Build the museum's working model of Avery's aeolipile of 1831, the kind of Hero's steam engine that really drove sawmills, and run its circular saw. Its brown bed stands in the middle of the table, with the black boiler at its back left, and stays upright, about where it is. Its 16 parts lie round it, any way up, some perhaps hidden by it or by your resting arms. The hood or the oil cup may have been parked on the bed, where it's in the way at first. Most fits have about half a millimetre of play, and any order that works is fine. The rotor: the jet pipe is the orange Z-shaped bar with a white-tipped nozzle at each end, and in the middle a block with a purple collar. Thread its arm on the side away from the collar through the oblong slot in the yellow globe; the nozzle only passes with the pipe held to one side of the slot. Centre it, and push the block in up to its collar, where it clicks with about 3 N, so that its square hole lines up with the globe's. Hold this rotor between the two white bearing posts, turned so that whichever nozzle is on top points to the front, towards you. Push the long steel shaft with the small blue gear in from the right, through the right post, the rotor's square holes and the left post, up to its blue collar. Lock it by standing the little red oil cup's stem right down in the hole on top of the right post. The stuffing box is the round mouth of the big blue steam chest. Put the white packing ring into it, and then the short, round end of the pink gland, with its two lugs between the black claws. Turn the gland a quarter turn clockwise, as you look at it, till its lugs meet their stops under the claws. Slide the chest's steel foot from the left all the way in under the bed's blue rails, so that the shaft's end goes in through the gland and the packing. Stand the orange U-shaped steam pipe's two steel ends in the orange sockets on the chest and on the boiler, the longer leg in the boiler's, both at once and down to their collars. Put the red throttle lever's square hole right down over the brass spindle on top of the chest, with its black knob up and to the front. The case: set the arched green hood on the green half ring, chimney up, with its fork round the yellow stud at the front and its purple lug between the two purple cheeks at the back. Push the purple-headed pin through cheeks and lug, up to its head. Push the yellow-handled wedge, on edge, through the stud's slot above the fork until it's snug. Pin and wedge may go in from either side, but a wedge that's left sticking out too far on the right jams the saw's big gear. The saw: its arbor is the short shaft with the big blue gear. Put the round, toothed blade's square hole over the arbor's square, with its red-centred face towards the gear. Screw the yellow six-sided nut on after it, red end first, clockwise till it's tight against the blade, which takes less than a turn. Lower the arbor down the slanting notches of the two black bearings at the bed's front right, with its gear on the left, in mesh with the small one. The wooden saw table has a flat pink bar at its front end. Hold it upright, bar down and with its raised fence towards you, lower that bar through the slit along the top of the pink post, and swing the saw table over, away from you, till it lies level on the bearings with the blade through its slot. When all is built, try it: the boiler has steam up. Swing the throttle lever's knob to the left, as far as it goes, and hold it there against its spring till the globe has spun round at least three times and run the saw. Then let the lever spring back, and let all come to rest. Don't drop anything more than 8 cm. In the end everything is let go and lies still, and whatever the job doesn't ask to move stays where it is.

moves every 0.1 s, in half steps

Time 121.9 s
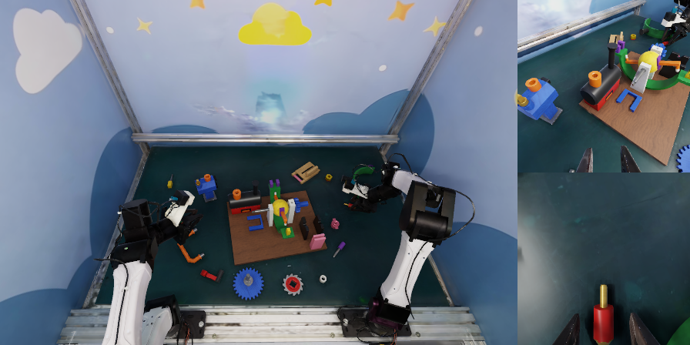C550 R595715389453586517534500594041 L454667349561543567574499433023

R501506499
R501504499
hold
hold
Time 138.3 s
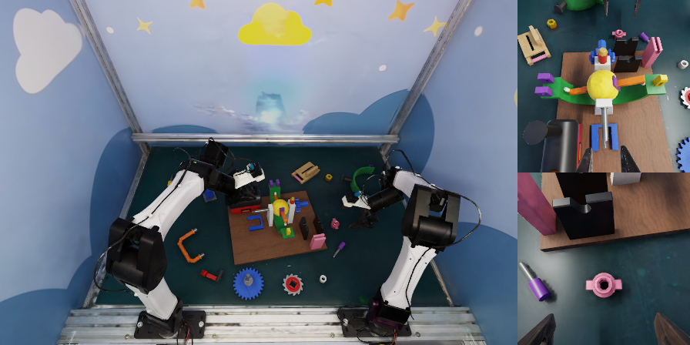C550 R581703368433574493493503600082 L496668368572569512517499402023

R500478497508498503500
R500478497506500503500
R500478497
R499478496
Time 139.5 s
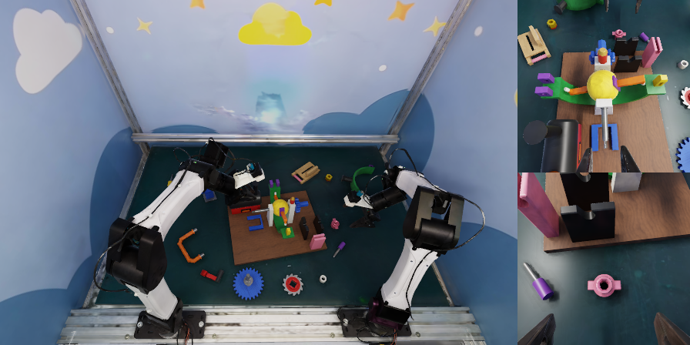C550 R581700367432573495493500600082 L496668368572569512517499402023

hold
R494510506501500499500
R491518511506500497500
R484534515509500497500
R481544521511502497500
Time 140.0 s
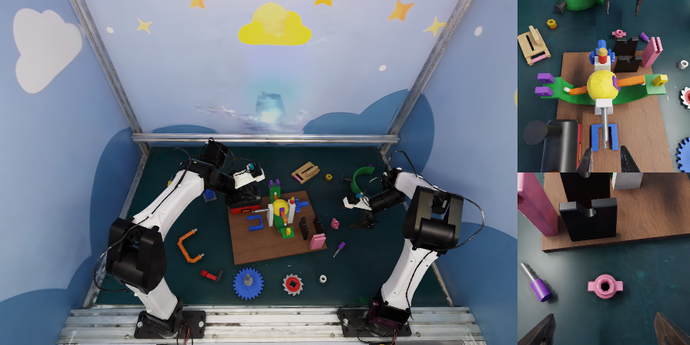C550 R581703367432573496493499600082 L496668368572569512517499402023

R473548518507500499500
R472544514
R476540510501502499500
R482536507
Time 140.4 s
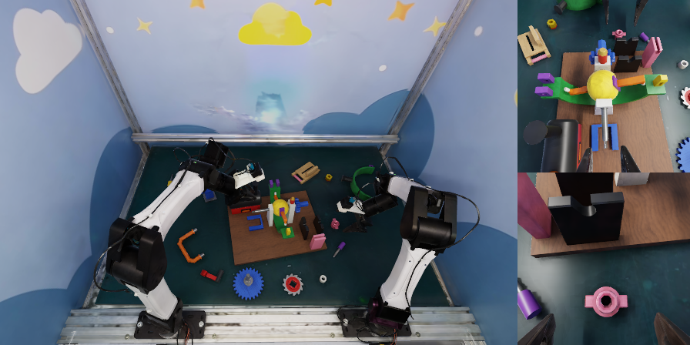C550 R577708366432573496492498600082 L496668368572569512517499402023

R484532510
R486530508500502500500
R484528507
R486528506497500500500
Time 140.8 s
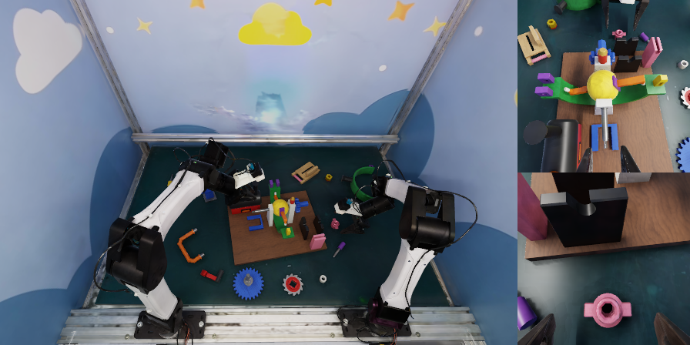C550 R575710366432573496493498600082 L496668368572569512517499402023

R486528506
R486528506
R487526504
R489522506
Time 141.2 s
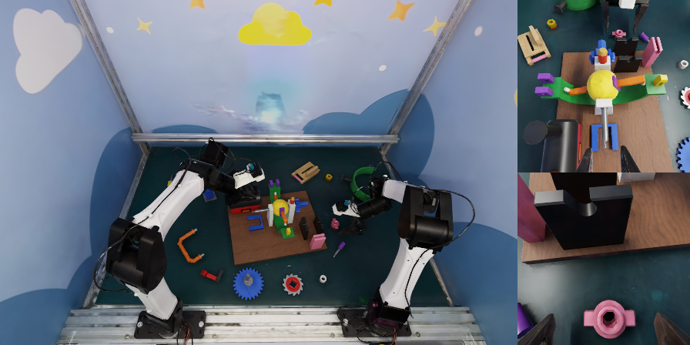C550 R574711366432573495492499600082 L496668368572569512517499402023

R491520506
R493518507
R493518507
R493516507
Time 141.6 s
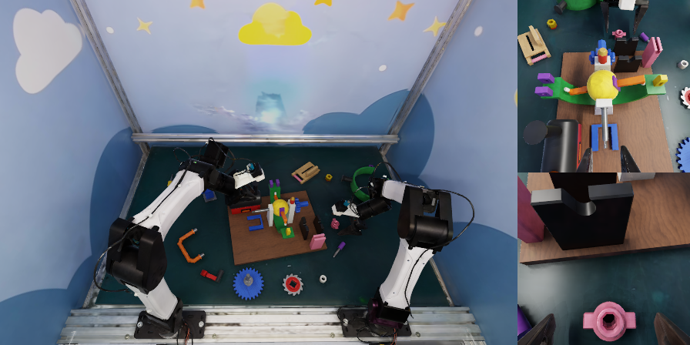C550 R573712366432573496492499600082 L496668368572569512517499402023

R494516506
R496514504
R499508504
R500504503
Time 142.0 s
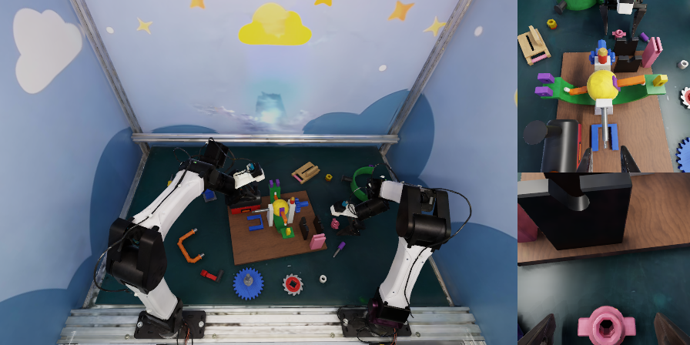C550 R573714367432573495493500600082 L496668368572569512517499402023

hold
hold
hold
hold
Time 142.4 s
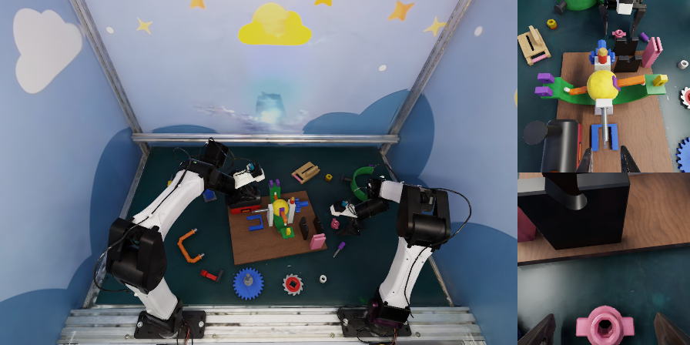C550 R573714367432573496493499600082 L496668368572569512517499402023

R500500500500500500460
R500500500500500500460
R500500500500500500466
R500500500500500500487
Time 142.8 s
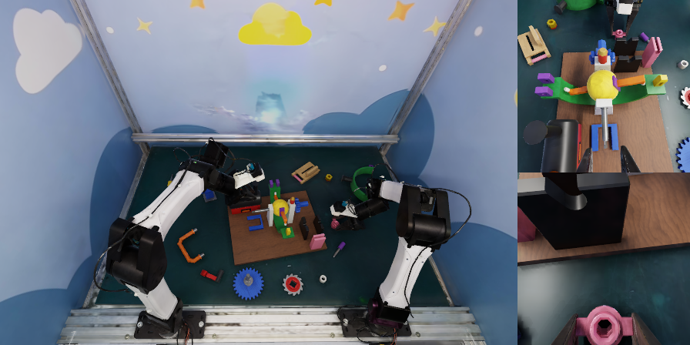C550 R573714367432573496493499600043 L496668368572569512517499402023

R500500500500500500488
R500500500500500500489
R500500500500500500489
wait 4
R500492492493500499490
R502482484489502497490
R504470482475508491490
R509458480466514483490
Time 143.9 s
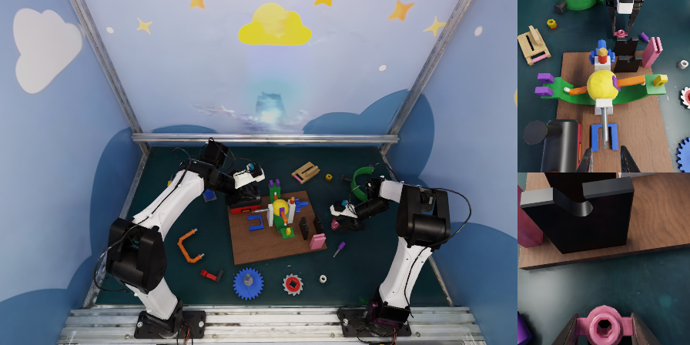C550 R572713365432573492495506600043 L496668368572569512517499402023

R514452489455526471490
R518452490448534461490
R523460492440544453490
R524470493437550447490
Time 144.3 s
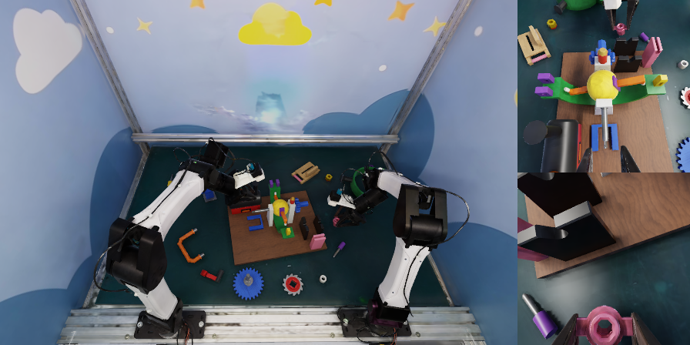C550 R573707367442580485513527595043 L496668368572569512517499402023

R526482492437554442490
R527494490434558439490
R528498489438560435490
R531496489442562433490
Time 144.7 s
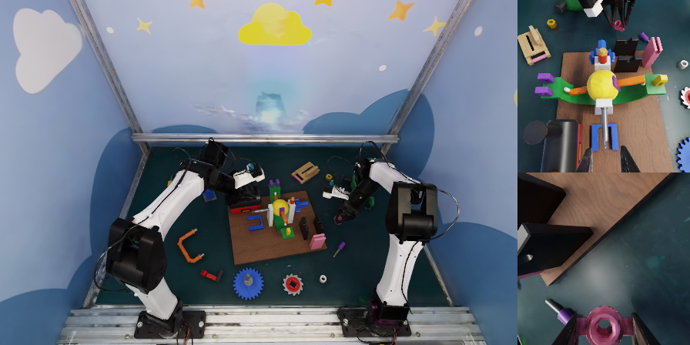C550 R574707368458587474545545577043 L496668368572569512517499402023

R533490490450564429490
R533488493455564426490
R533488496462564425490
R534488497468564422490
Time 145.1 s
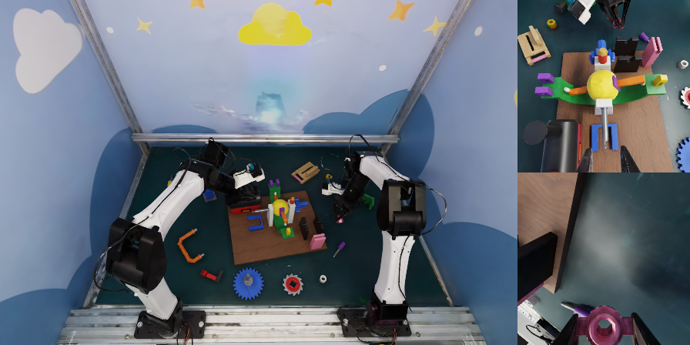C550 R576707369477591465578539549043 L496668368572569512517499402023

R531492503476564422490
R531498512485562425490
R524510507488552436490
R520518503490542448490
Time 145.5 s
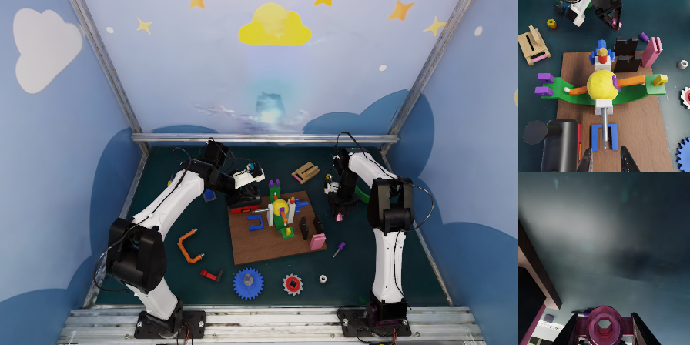C550 R576709371494592461596516522043 L496668368572569512517499402023

R518524499492530460490
R517526497495520469490
R518518502499510479490
R517514503500504486490
